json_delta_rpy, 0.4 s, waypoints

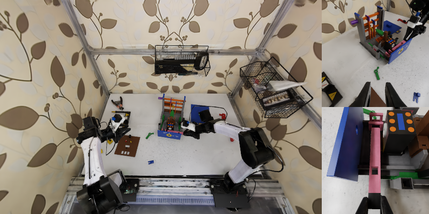R 305 -89 74, 11 69 -71, 99 -15 0, 15. L 246 265 242, 56 -71 -43, -78 -62 1, 22. Camera -127 70 889, 63 1 -78, 1 -100 -1

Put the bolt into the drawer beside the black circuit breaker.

{"right": {"position": {"x": -0.2, "y": -0.7, "z": -3.9}, "rotation": {"roll": -0.8, "pitch": 0.0, "yaw": -0.5}, "grip": 0.00}, "left": {"position": {"x": 0.7, "y": 0.5, "z": -0.4}, "rotation": {"roll": 0.2, "pitch": -0.2, "yaw": 0.2}, "grip": 0.25}}
